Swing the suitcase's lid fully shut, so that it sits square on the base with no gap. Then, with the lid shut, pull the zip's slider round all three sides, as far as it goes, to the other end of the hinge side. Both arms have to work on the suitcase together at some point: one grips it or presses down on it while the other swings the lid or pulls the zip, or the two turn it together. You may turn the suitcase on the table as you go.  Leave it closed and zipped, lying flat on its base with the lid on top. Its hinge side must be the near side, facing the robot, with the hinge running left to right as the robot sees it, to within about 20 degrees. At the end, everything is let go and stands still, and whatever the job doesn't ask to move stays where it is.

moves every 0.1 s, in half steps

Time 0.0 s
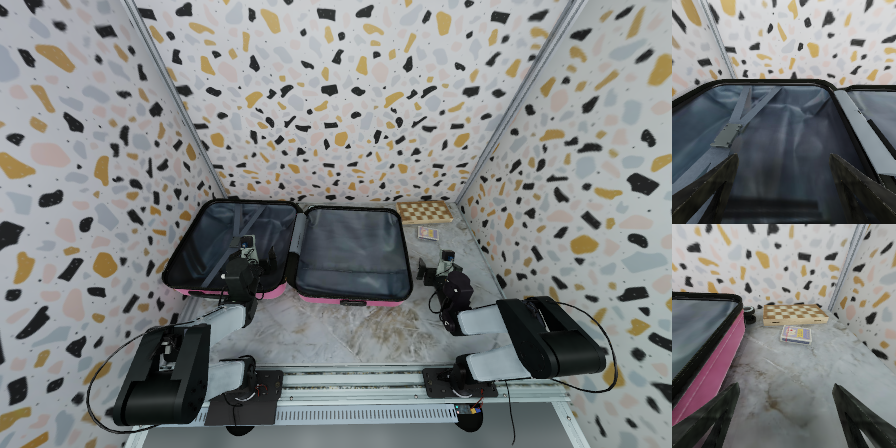C549 R593677356511527596599495490096 L433666360490525596600504509096

R497502499497492499500 L485480484503500497500
R496502500495482498500 L470458469506500493500
R493504498492480497500 L466448462505500491500
R490502497492476497500 L460454458510502483500
R484504498491472495500 L456478455509504475500
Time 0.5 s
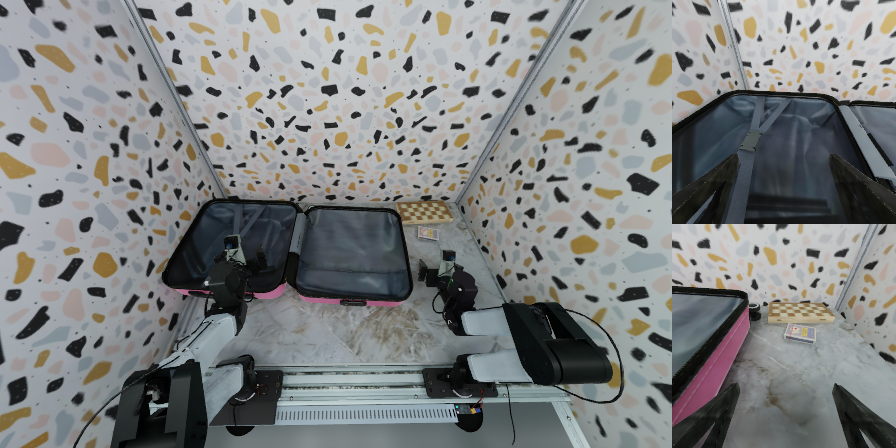C549 R593678355503530595600494498096 L425656354487519597599499513096

R487504499491472495500 L452494455509506468500
R485504500494470496491 L455494451511508468500
R483500500494470496491 L459484452516510470500
R482496503497470497494 L459482450518510469500
R483490507499476496500 L480484465516512476500
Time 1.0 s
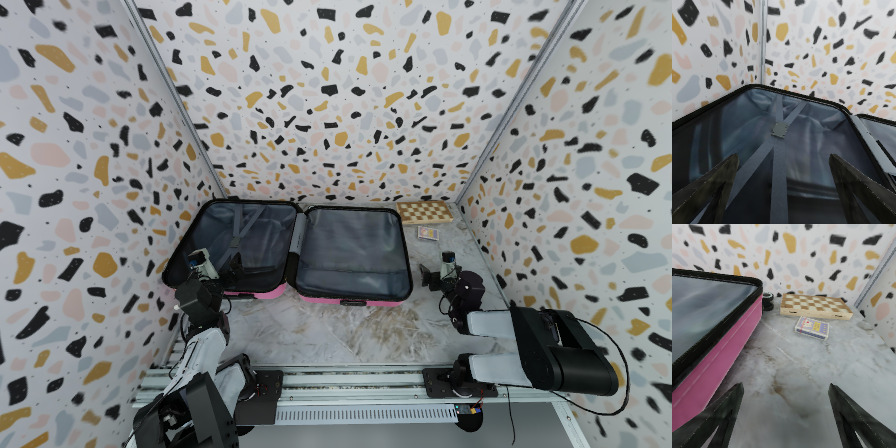C549 R592680354490536593599494513087 L410656343484515598596480518096

R485488506499476496488 L482480464517512478488
R486488503499474496488 L475476458519510477488
R488488503499472496493 L456474444519506477493
R488490503499478498500 L476474460517508483500
R485492500497474499487 L485480461513510480491
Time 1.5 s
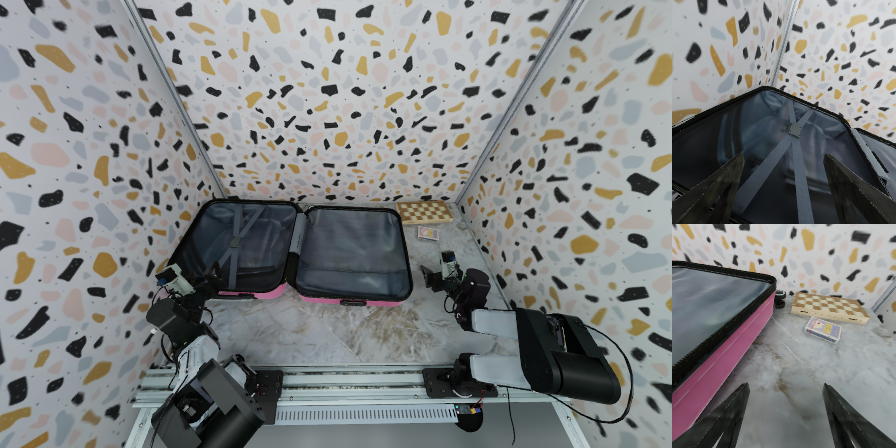C549 R591681353479538590596494526073 L400655334483510598592465519083

R486492497497472499487 L484490455513510473491
R488488498499472498493 L472496446510506470495
R485488495499466498487 L473508444509506462492
R481492490497462499487 L482516445508510456492
R480492487497458499480 L489526451509512451488
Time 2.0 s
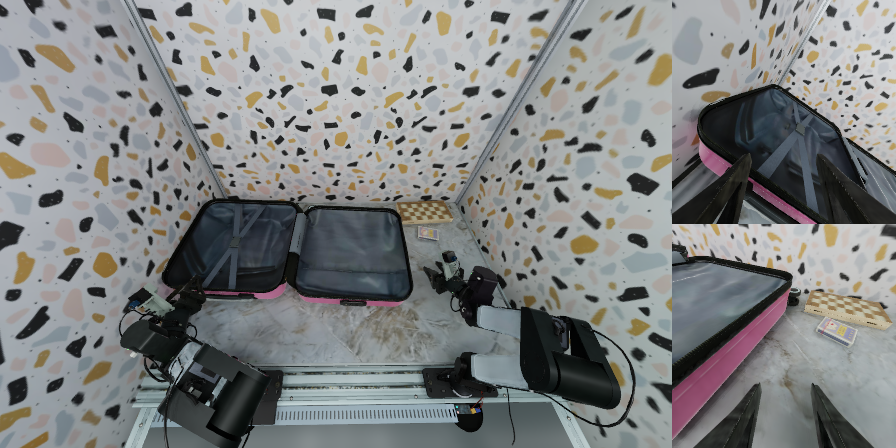C549 R590681352465541584591494540048 L391658322481510598580444521067

R476494484497454499487 L498528458510516449492
R474498478496452501480 L515530473510520449488
R473500474497452503486 L520528479511520451492
R471506471496452506480 L525528488509520451488
R468508468495452509487 L527530492508520450492
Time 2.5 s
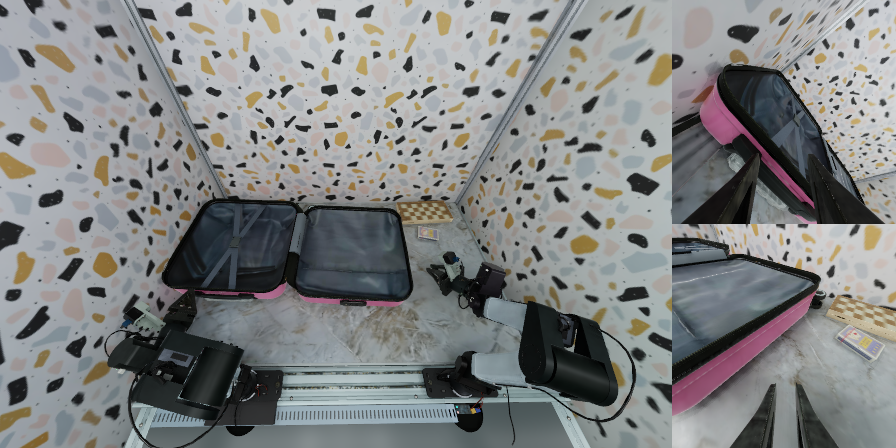C549 R588680349446542573579495561017 L391666317490511599557419515049

R469506465497452510486 L526532494507516448495
R468504463498452512493 L524534495506514446500
R467502459501452514493 L520536496504508445500
R464502458503454518500 L517536495502504445500
R463500456504456520500 L509536496499498449500
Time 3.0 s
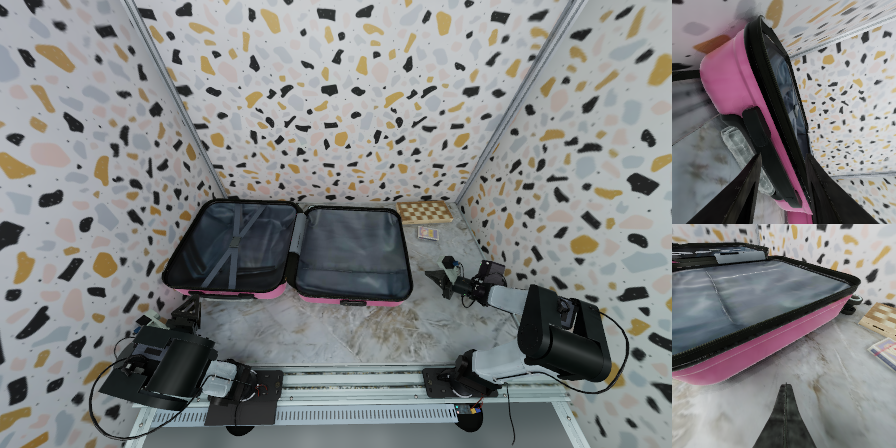C549 R584682345428540557561497579000 L393674316497512599527405512046

R464496458502462521500 L503534497497496454500
R469492465504468520500 L499528498497494460500
R473488470503474518500 L490522497495490472500
R478488472501480519500 L486518497494486481500
R480488476501484519500 L482516498495484487500
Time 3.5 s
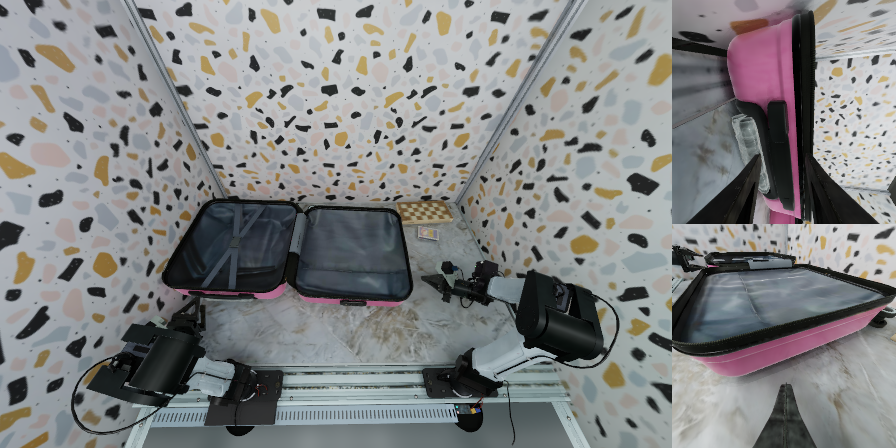C549 R580683341417534545547497588000 L393679316495515599507401516046

R482488477499486520500 L482516498494484490500
R484488481498486518500 L480514499494484491500
R484486482498488518500 L480510497493484494500
R488484485498492516500 L487508499496488495500
R488484485495494515500 L491506499497492497500
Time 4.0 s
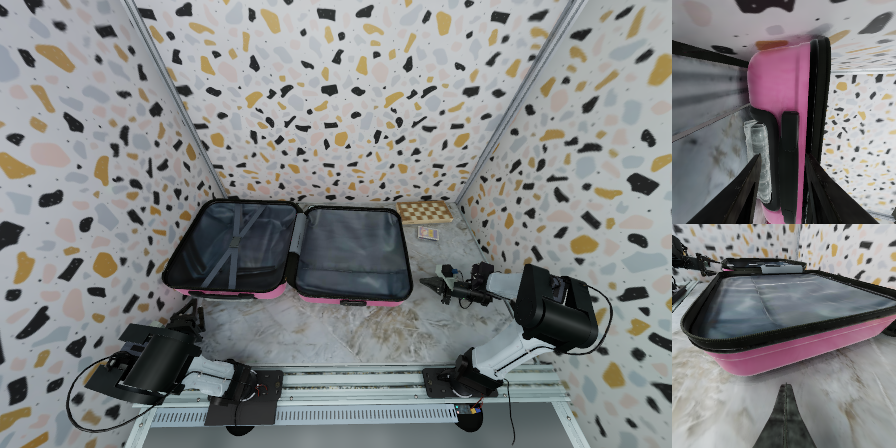C549 R578684339413531540540496591000 L390681315487520597500402520046

R492484490495496515500 L496502501
R493486494494498513500
R493486494493500514500
R493486494493500514500
R495488493494500511500
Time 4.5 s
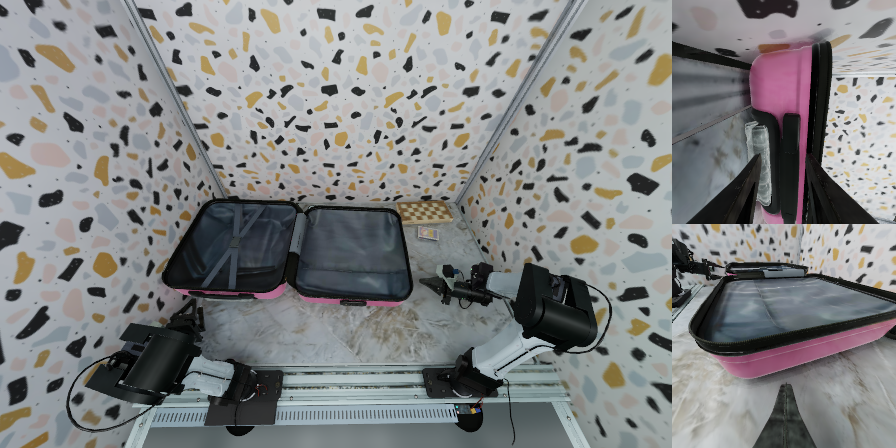C549 R578683338412528539539498592000 L389681315485520597499402520046

R496492495495500509500
R499496496496500506500
hold
hold
hold
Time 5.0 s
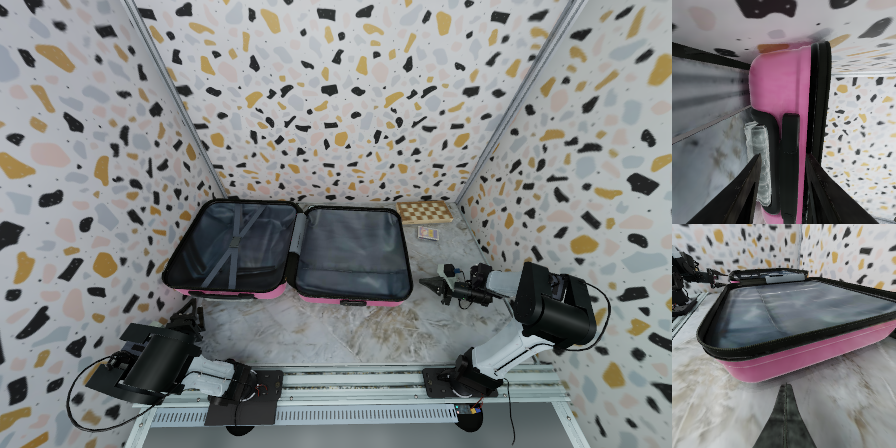C549 R577682338411526538539501592000 L389681316485520597500402520046

hold
hold
R481504501 L505502517506508498500
R466506501 L508502531507514497500
R465506499 L506498532508516499500
R465500505 L496484527509510505500
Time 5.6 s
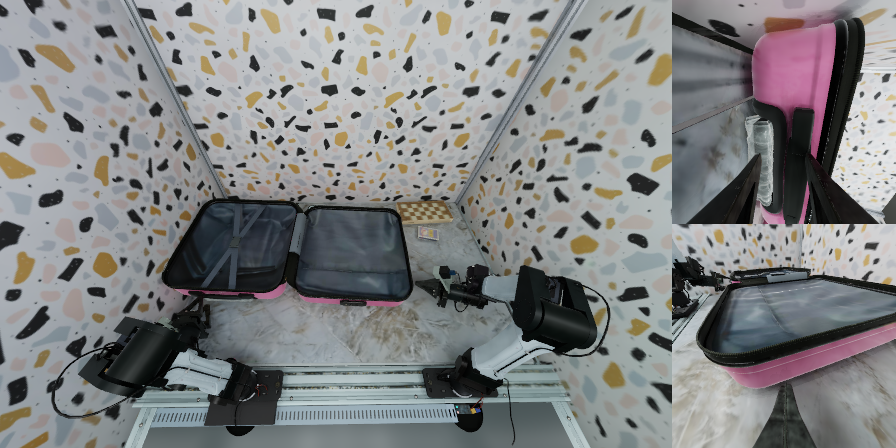C549 R573683336411526537539504592000 L392684319492520598495402520046

R473498513505502496500 L487476522508504510500
R471500509505502496500 L489480522506502509500
R476500510505502496500 L490484519505502507500
R481500512506502493500 L490486519503502507500
R489498511506504493500 L487490516
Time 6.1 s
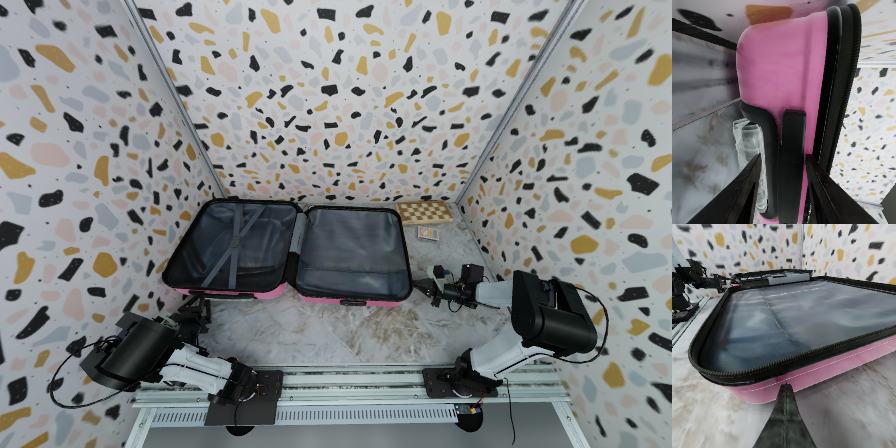C549 R569683337410524537539505592000 L393682323494517598498402517046

R493498509506502493500 L486490519
R497500508506502493500 L487492520
R498502505505502491500 L484492515
R497502503505502491500 L483492511
R497502503505502491500 L484490508
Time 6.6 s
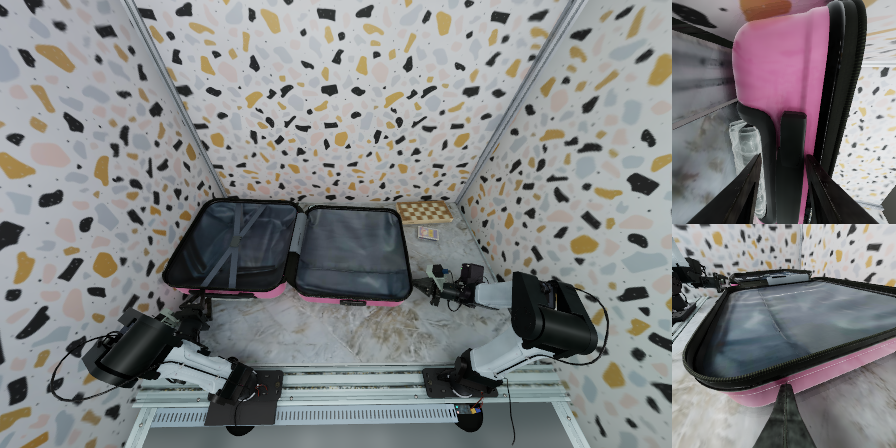C549 R568683337411525538540504592000 L393683324494517598498402517046

R496502501504502494500 L484490508
L483490507
L485490506502498506500
L483490507502498506500
L485490506502498506500
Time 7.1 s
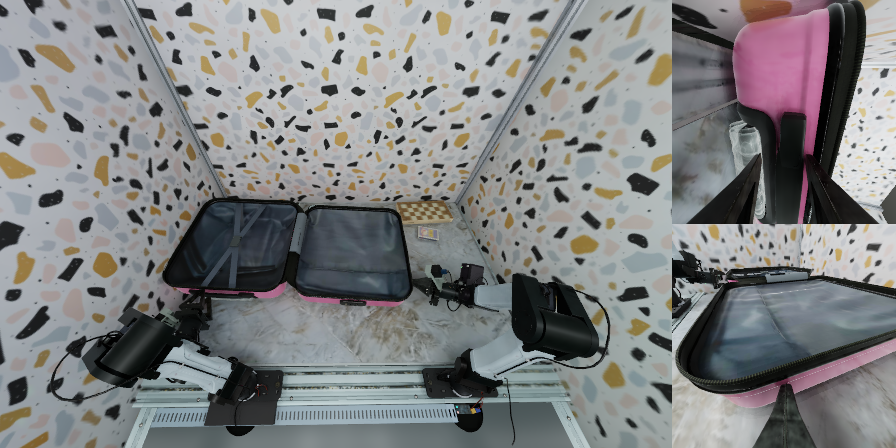C549 R568683338412526539541501591000 L392682325494517598497402517046

L487492505502498506500
L493494503
L496496501
hold
hold
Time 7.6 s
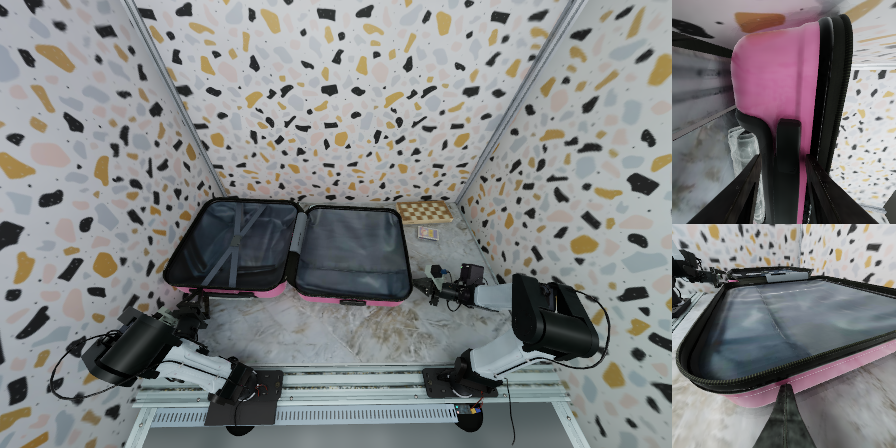C549 R568683338412526539541501591000 L390682325492517598499401517046

hold
hold
hold
L503498503500502500483
L502500506500502500483
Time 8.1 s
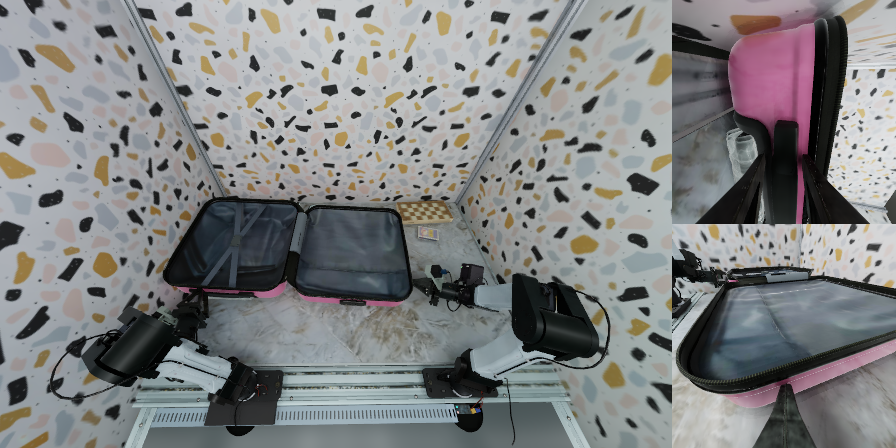C549 R568683338412526539541501591000 L390681326492516598501401516034

L504502505499500498462
L507506502499500496470
L506506500499500496474
L506506500499500496474
L506506500499500496474
L506506500
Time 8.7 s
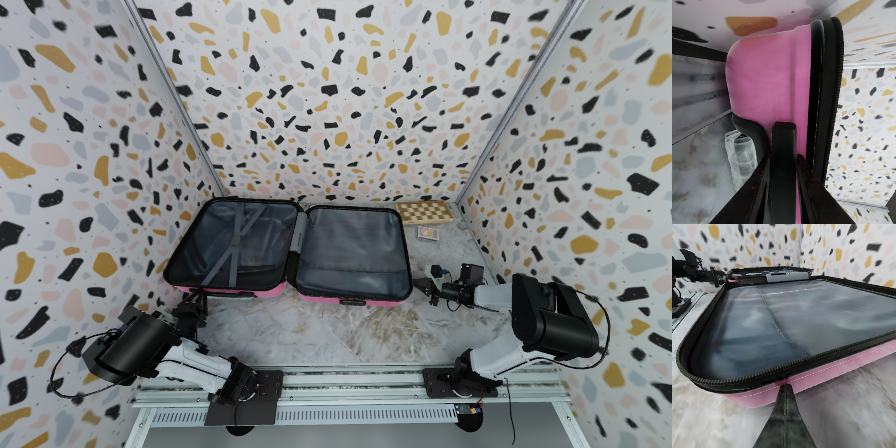C549 R568683338412526539541501591000 L390681326492516598501401516027

L506506500
L506506500
L506506500
L507506497
L507506497
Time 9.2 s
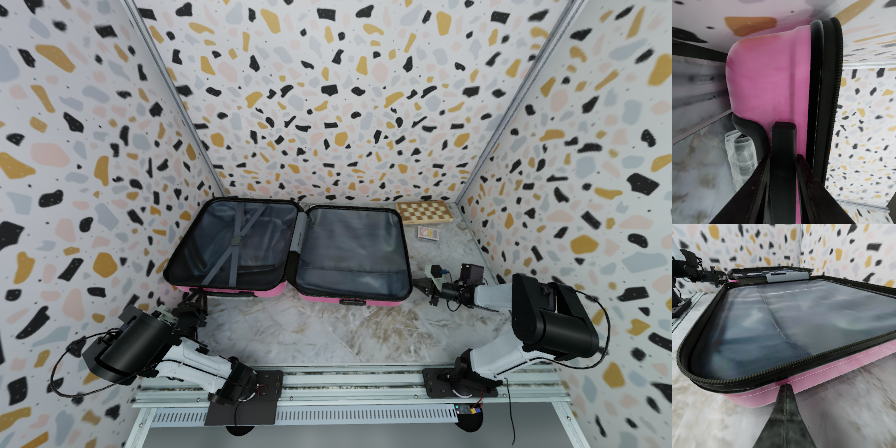C549 R568683338412526539541501591000 L390681326492516598501401516027

L506504498
L506504498
L507504497
L506504498
L506504498
L506504498
L506504498
L506504498
L506504498
L506504498
L504504499
L504504500
L504504500
L504496500503504501490
R499498498 L505486502505506507490
R497498499500498500500 L506464504509510518490
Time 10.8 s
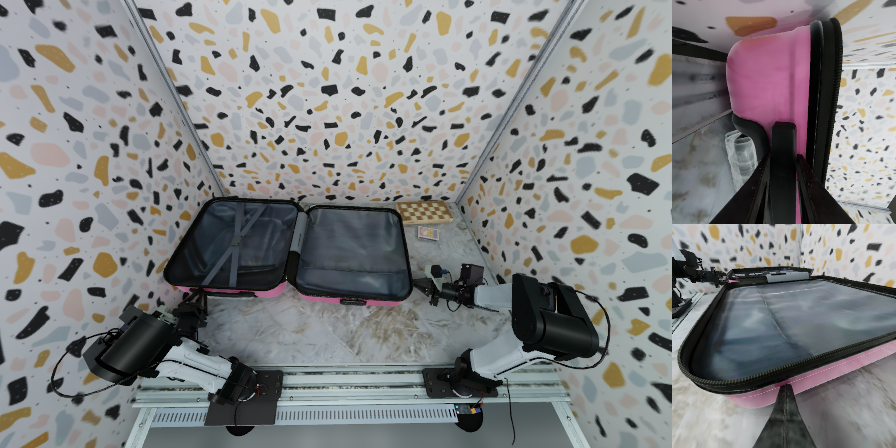C549 R568683338412526539541502591000 L390681326491516598502401516027

R497498497 L507444506514514529490
R495498498499496503500 L509414507515514539490
R494498496 L511388506518514551490
R491498495 L513376506520516557490
R491500493497494503500 L516358509525518568490
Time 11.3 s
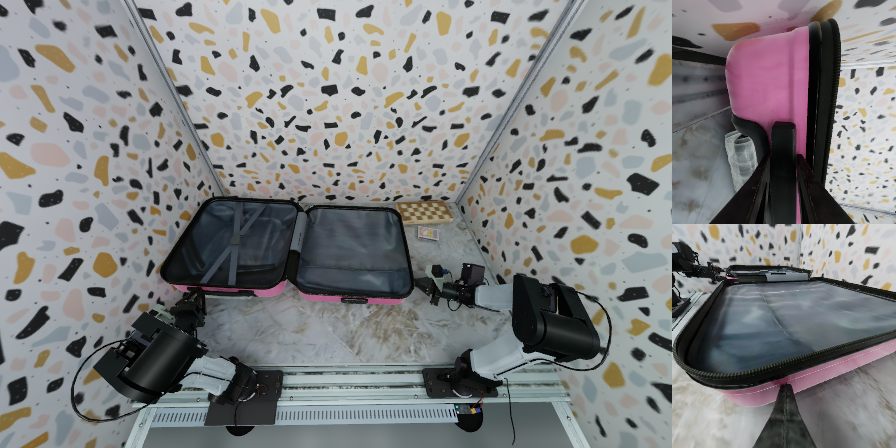C549 R569683338412526540541500591000 L391675325489518598506402518027

R487500490498494505500 L522346513527520573490
R486498491496494506500 L527348513527522573490
R483498490496492506500 L536342514526524576490
R482498488497492508500 L545338515526526576490
R482498488497492508500 L541356516525528568490
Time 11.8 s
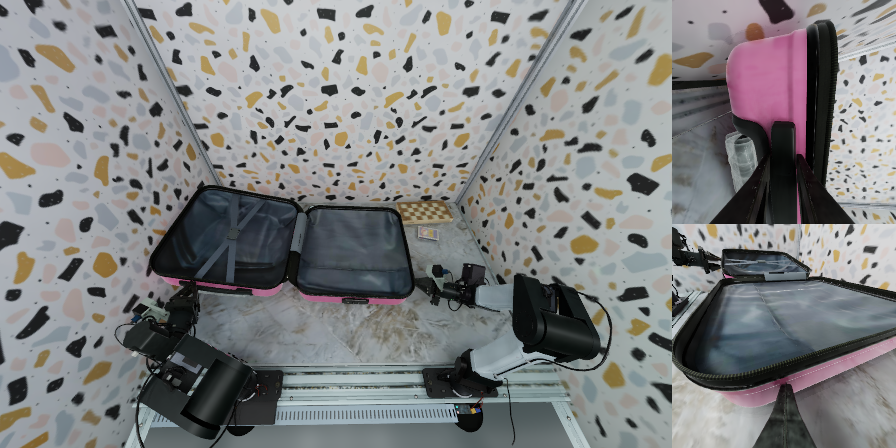C549 R569683338412527540542500591000 L392662324483513598526405518027

R480496487497490508500 L544360519524530566490
R480496487497490508500 L555354519525532568490
R479496485495490509500 L553362520524532566490
R479498485495490509500 L565346517524534572490
R477496485495490509500 L559364518523534564490
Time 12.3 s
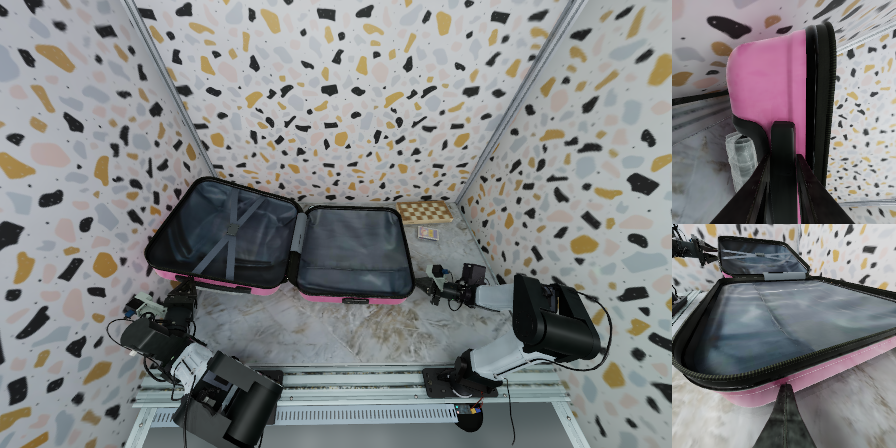C549 R569683338413527541542499591000 L394654324481511598538409517026

R477496485495490509500 L565358517524536566490
R477496485495490509500 L579350516524536572490
R477496485495490509500 L575358515525536568490
R477496485495490509500 L571370515522536562490
R476496484495490509500 L581366515523538564490
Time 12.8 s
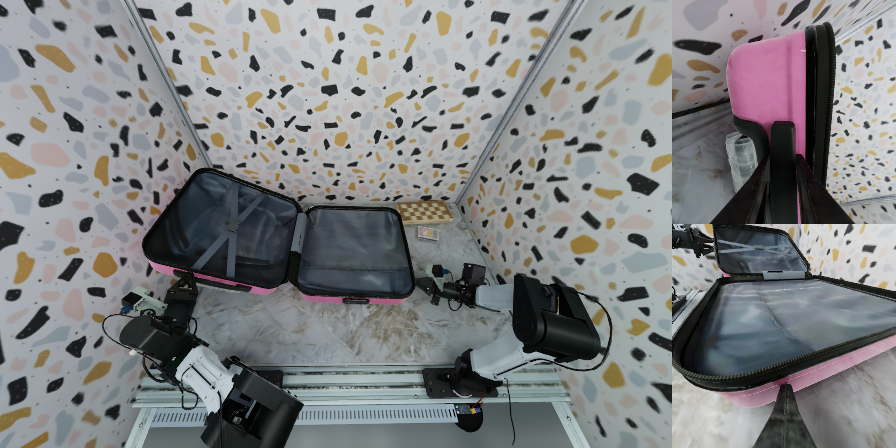C549 R569683339413527541542499591000 L397647323480508598548414517026

R476494484496490510500 L578372517522538562490
R476496484496490510500 L577376515522540560490
R476496484496490510500 L583372514522540562490
R476496482496488510500 L581378513522540560490
R476498482496488510500 L599360512524542570490
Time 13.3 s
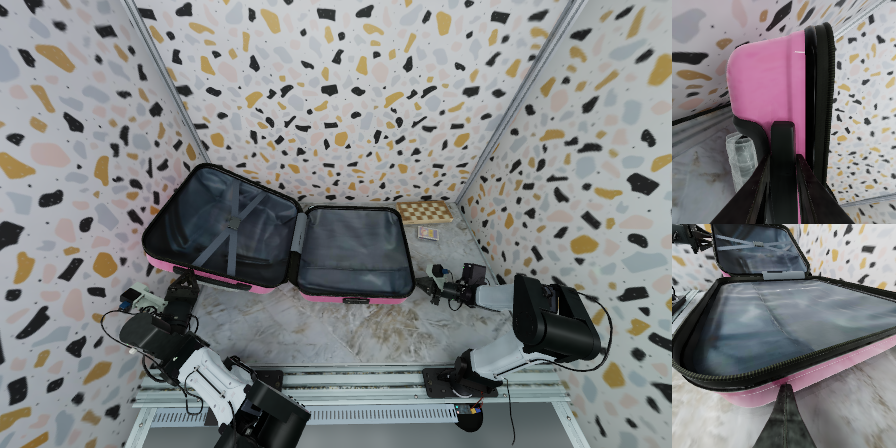C549 R570683339413527541542499591000 L399642324479506598554418517026

R476496482496488510500 L595368512524542566490
R476496482496488510500 L591378511522542560490
R476496484496488510500 L603370511522544567490
R476496482496488510500 L599376510521544563490
R476496482496488510500 L597382511522544560490
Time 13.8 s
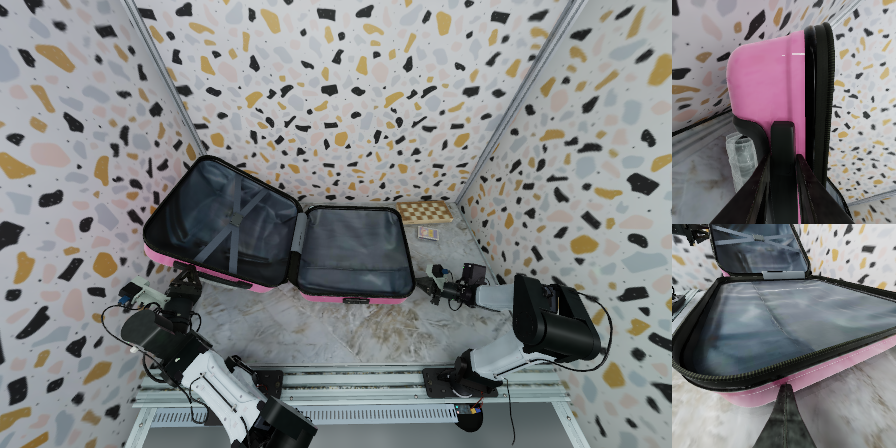C549 R570683339413528541542499591000 L402636324479504598563424517026

R476496482496488510500 L602382509520544561490
R476496482494488511500 L598390508520542557490
R476496482494488511500 L618374505522544567490
R476496482494488511500 L612386505520544561490
R476494482494488511500 L603396504520544555490
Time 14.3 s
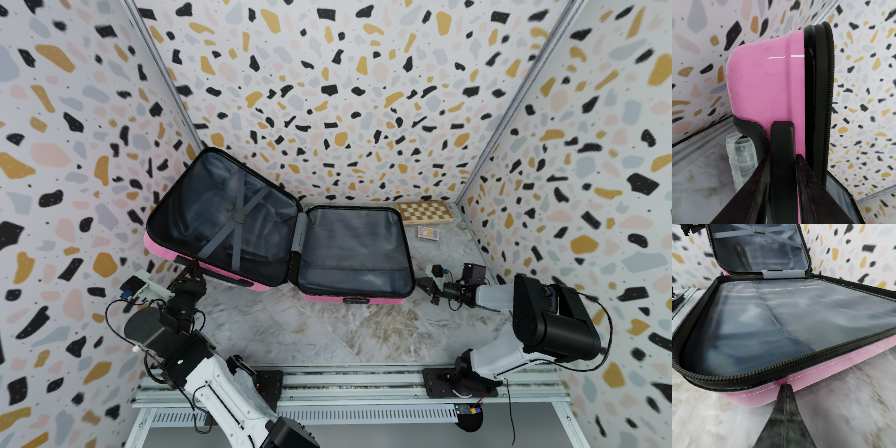C549 R570683339413528541543498590000 L407630324479501598571432516026

R476494482494488513500 L615392504519544559490
R474492482494488513500 L608398502520542555490
R474492482494488513500 L618392500519542559490
R474492482494488513500 L632392497516542562490
R474490482494488513500 L620400498516542556490
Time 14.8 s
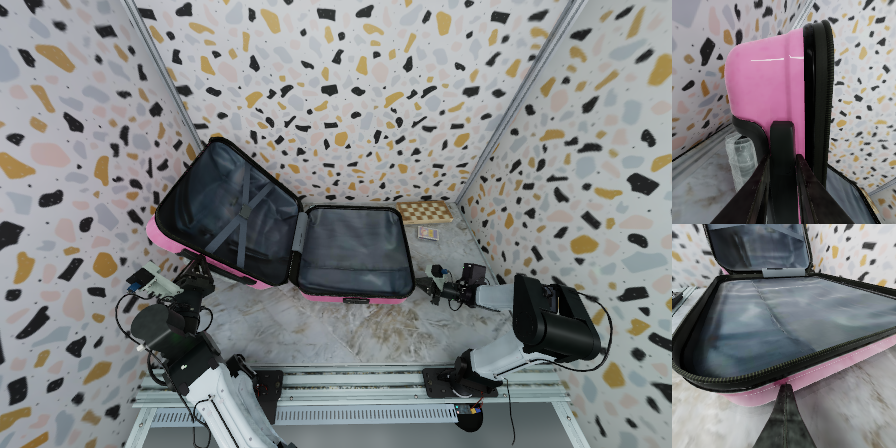C549 R570684339414529542543498590000 L415623324482497598582445513026

R473490481495488515500 L630400496517542558490
R473490481495488515500 L624412494514538552490
R474488482497488514500 L637412493514536557490
R473488481498486516500 L645418490512534558490
R474486482498486516500 L632430491512532551490
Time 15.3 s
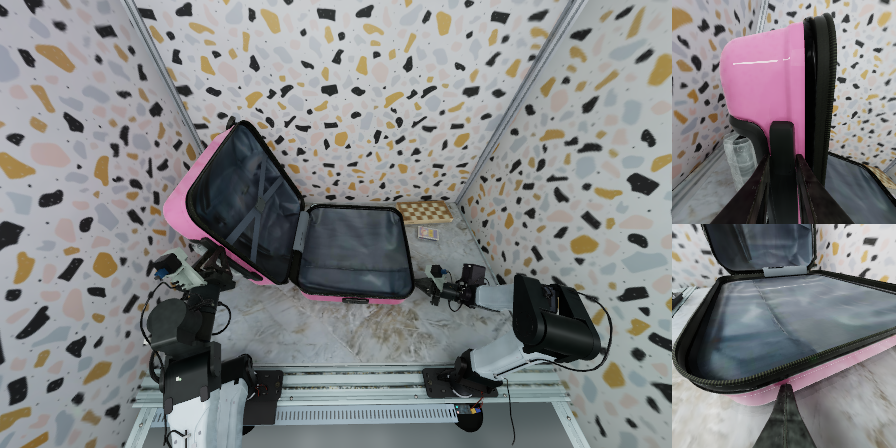C549 R570685338414530541543500590000 L431613325490493599595469508026

R474486482498486516500 L629446490508530548490
R474484484500486515500 L624460492506526547490
R474484484500486515500 L605470495503522540490
R474486484500488515500 L604478497501518540490
R475486486499488513500 L601486499502512542490
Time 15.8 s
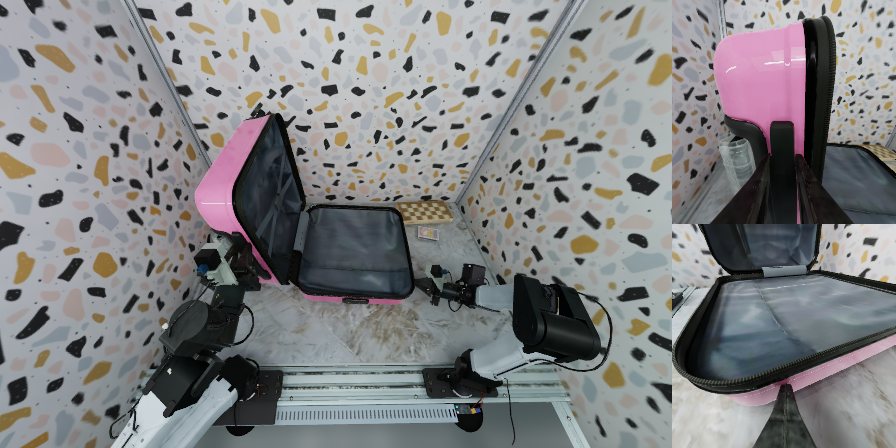C549 R570685338414530541543500590000 L449607323499490599600494500026

R475486486499488513500 L592490500500510539490
R477486485499488513500 L597494500501510540490
R478488487499488513500 L601498499502510542490
R478488487499488513500 L594500499503508540490
R478488489501490513500 L599504500502508544490
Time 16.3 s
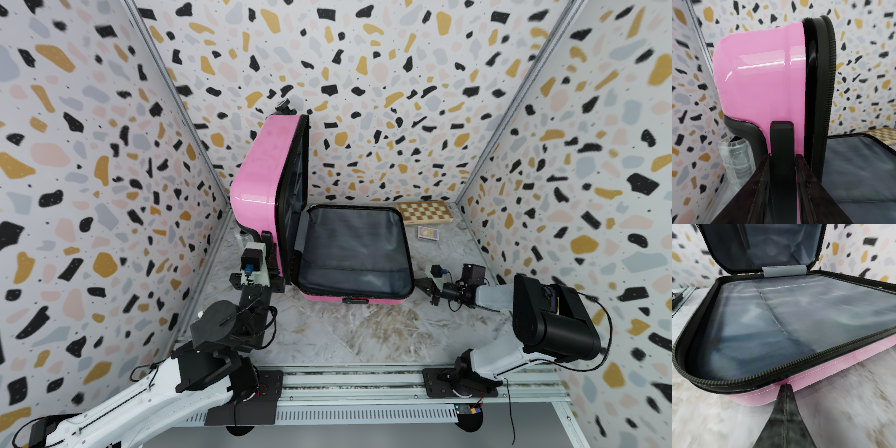C549 R570684338414530541543500590000 L464605322502490599599515499026

R481488490500490511500 L603510500503506546490
R481488490500490511500 L596510498504506542490
R484490493502492510500 L596516498504504542490
R488492496501494508500 L594520499504502542490
R493494498502496506500 L583520497503498535490
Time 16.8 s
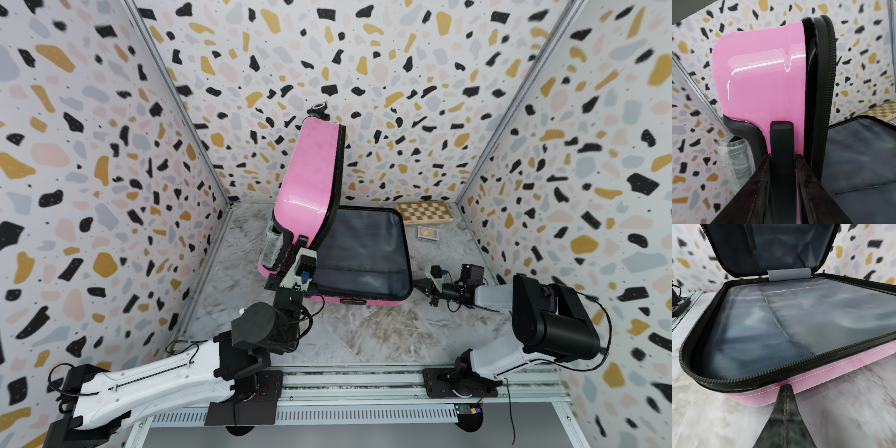C549 R568684337412527539541502591000 L482608322509491599590543496026

R496496501 L579524499504496533490
R501500504 L573522499505492528490
R503502507 L558514501507490517490
R505502507 L552506501508488510490
R505504507 L542496503509486501490
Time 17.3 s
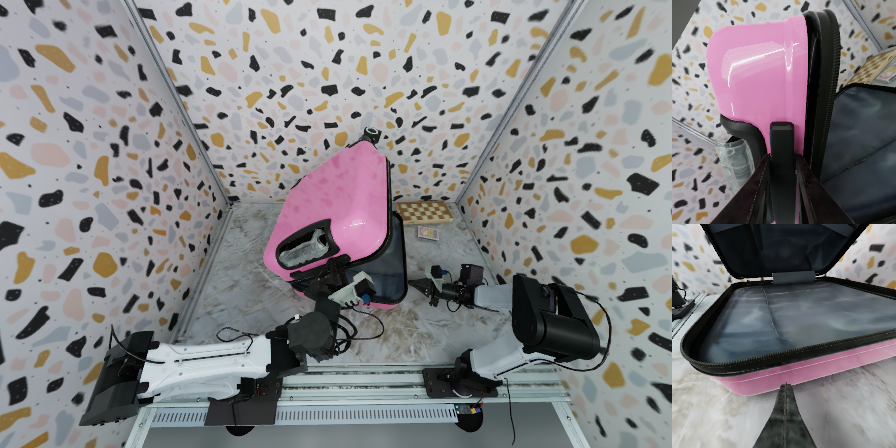C549 R567683337411526538540502592000 L503624320518497598562578491026

R505504507501502497500 L532474505512484487490
R505504507 L527462504513482478490
R505504507 L528454506513482473490
R505504507 L524444506515482466490
R505504507 L526440507515482462490
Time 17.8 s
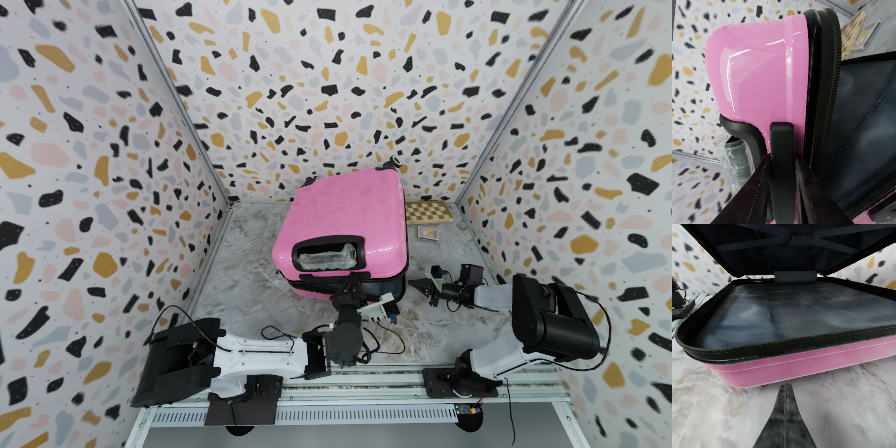C549 R567683337411526538540502592000 L516640319520502598532594492026

R505502507 L529436508514482460490
R505502507 L529426508514482454490
R503500507 L532426509516484453490
R502500506 L535430508516486455490
R502500506 L533426508516488453490
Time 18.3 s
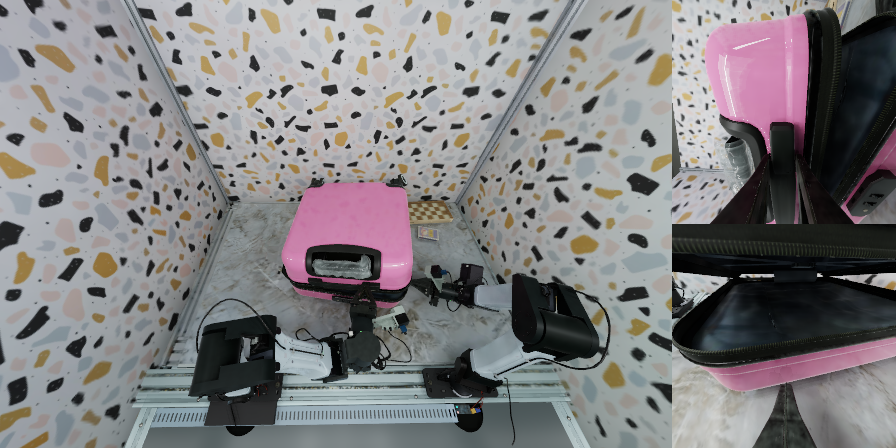C549 R568683337411526538540501592000 L524654319518503598510599495026

L535430508515490457490
L537434507514492460490
L533422508515492451490
L533426506514494454490
L535436506514496460490
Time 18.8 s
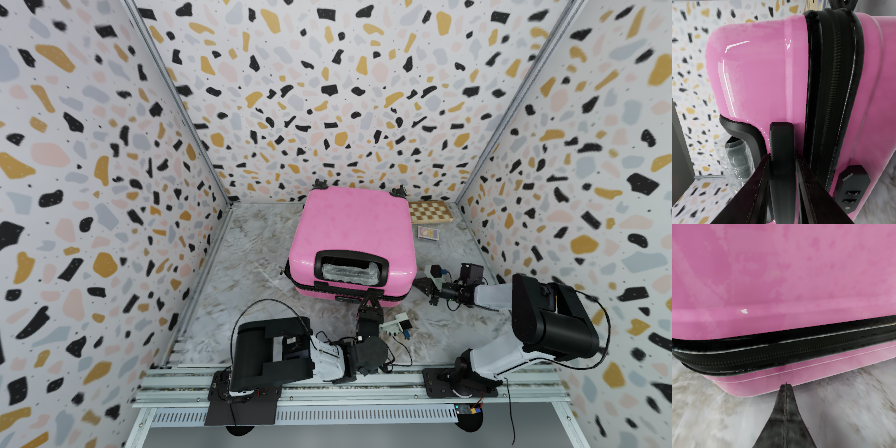C549 R568683338412527539540500592000 L528662319517503599498600497026

L533452506512496470490
L533468506512498480490
L526484505508498488490
L522498506507498497490
L517500506507498502490
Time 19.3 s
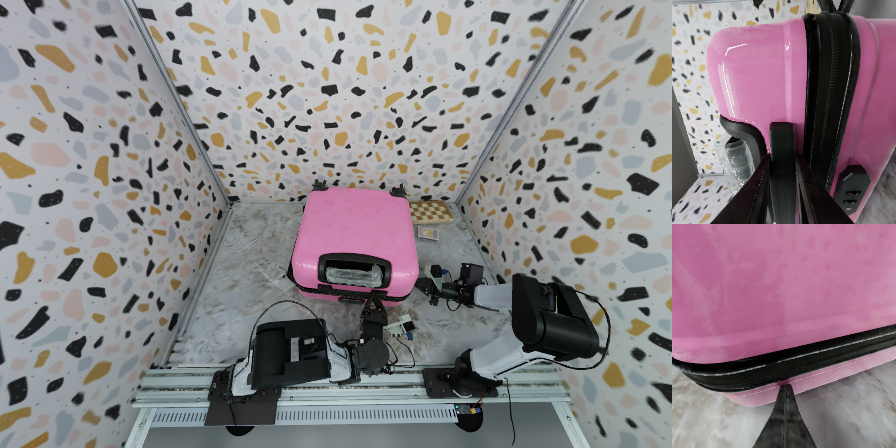C549 R568683338412527539540501592000 L531665319516501599498600500026

L516508507505498507490
L516508507504498505515
L516508507504498505515
L515508505504500505513
L509494505502498495500
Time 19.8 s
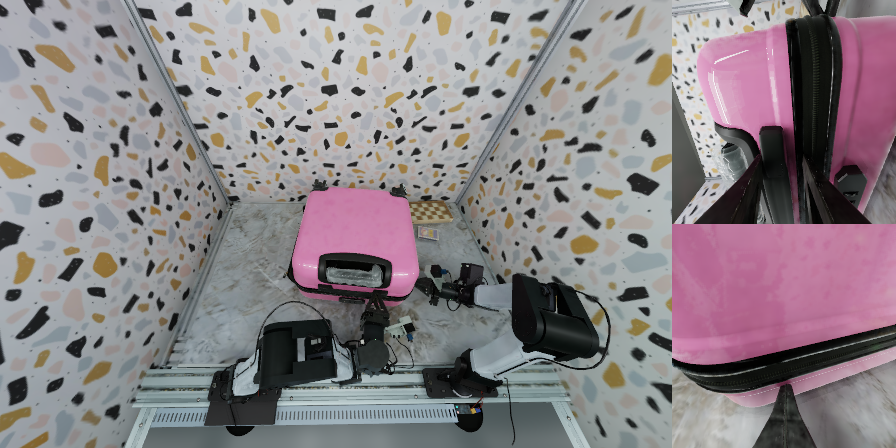C549 R568683338412527539540501592000 L532667319516500599492600501040

L507492506502498493500
L507492506501496491500
R513498495 L505490491503496490500
R523498493 L501488480503496490500
R529496491 L495486472501496491500
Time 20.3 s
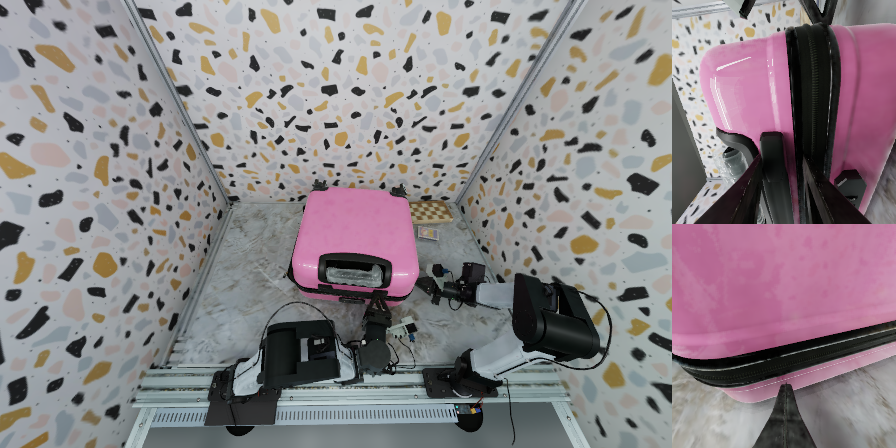C549 R570683339412528540541499591000 L534667318517500598492600502040

R516498487 L492486475500496489500
R509500479496496506500 L487486479500494489500
R506498476496494506500 L483484485499492487500
R510496481498496507500 L481484484499490487500
R510492483498496507500 L480482482499490487500
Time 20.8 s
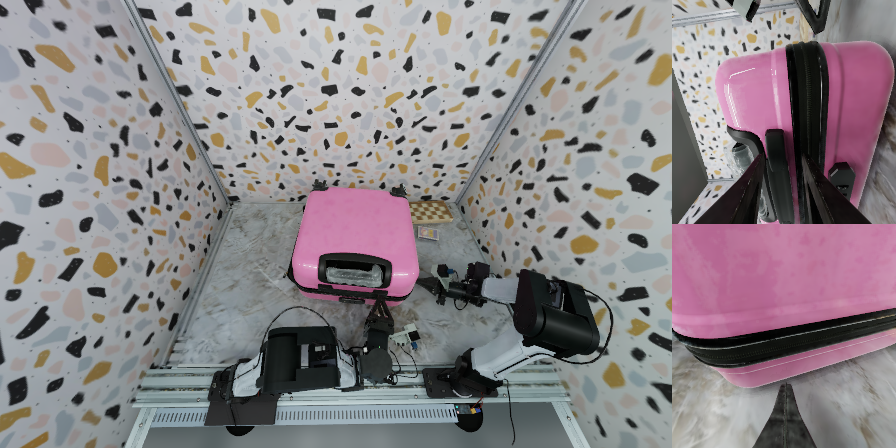C549 R574683338413529539541499591000 L535667314519500598491600502040

R510492481498496507500 L481482480499492487500
R508492482498498507500 L480482482499492487500
R502490484498498507500 L479482491499492487500
R496492484497498510500 L479482495499490487500
R495492487497498510500 L478484500499492487500
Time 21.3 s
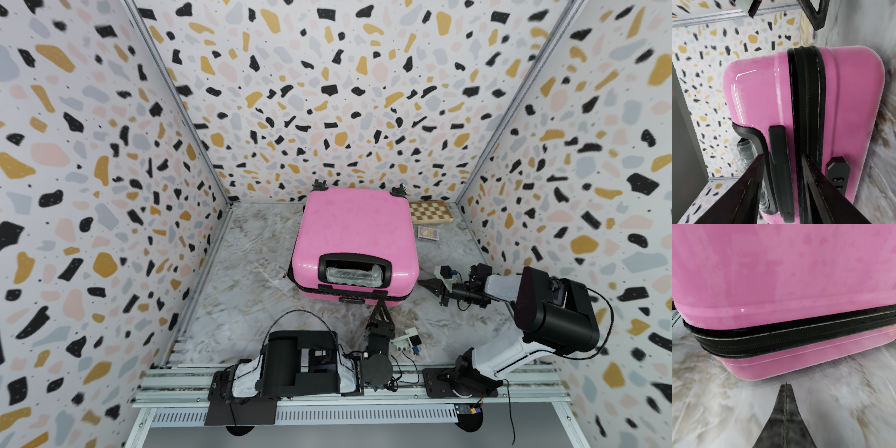C549 R576683337412529538540499592000 L535667312519499598492600502040

R496492491499498509500 L480484499500492489500
R496490491498500507500 L480484499500492489500
R498492494498500507500 L480484499500492489500
R497494497 L484488498500494489500
R499496496 L488490498499496492500
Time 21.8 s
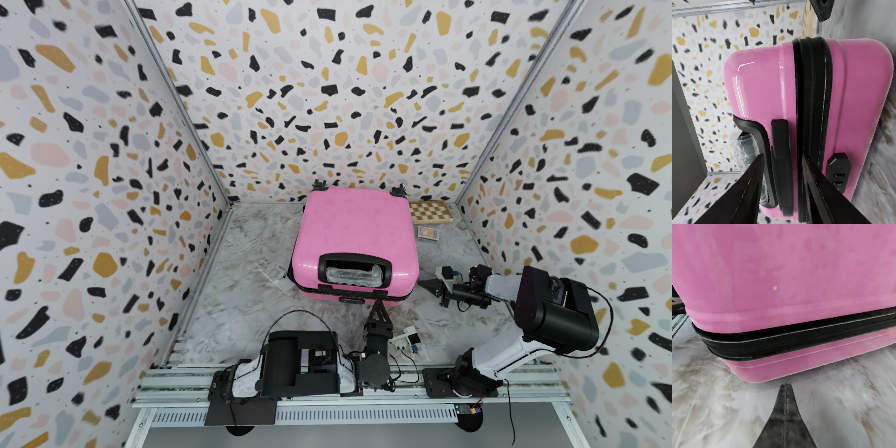C549 R576682336411526538540501592000 L533666311516499599495600502040

L493490498
L498492501
L500492500
L502496499
hold
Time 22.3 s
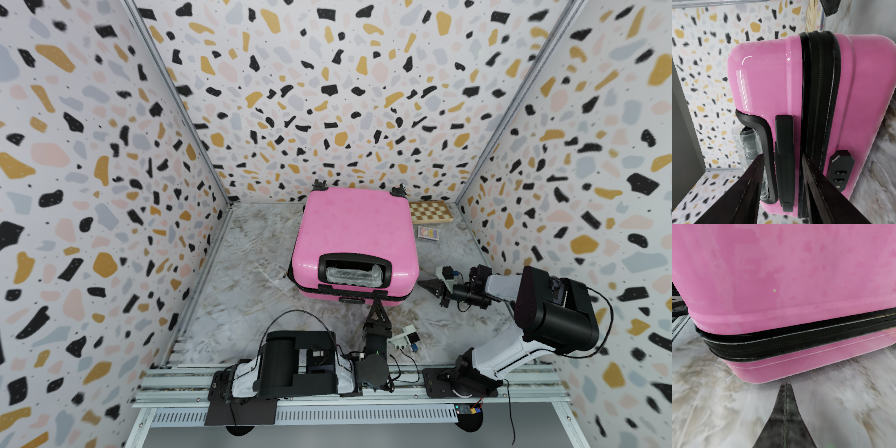C549 R576682336411526538540501592000 L532664311514499599498600502040

hold
hold
hold
hold
hold
